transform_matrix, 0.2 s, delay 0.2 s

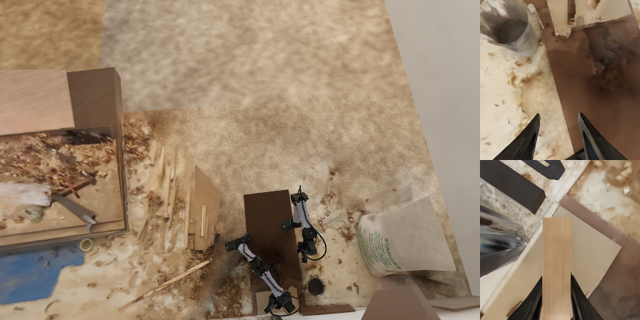R 460 -144 67, 16 -39 -91, -94 -34 -2, 32. L 227 164 166, 42 -25 -87, -50 -86 1, 52. Camera 186 -283 2440, -31 11 -94, 33 94 0
right matrix: 0.299 -0.941 0.158 0.460 -0.858 -0.337 -0.388 -0.144 0.418 -0.020 -0.908 0.067; gripper: 0.032
left matrix: 0.756 -0.505 0.418 0.227 -0.436 -0.863 -0.253 0.164 0.488 0.009 -0.873 0.166; gripper: 0.052

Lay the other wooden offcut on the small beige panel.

right matrix: 0.316 -0.941 0.121 0.451 -0.851 -0.337 -0.401 -0.148 0.419 0.024 -0.908 0.040; gripper: 0.000
left matrix: 0.755 -0.506 0.418 0.227 -0.437 -0.863 -0.255 0.164 0.489 0.009 -0.872 0.166; gripper: 0.053
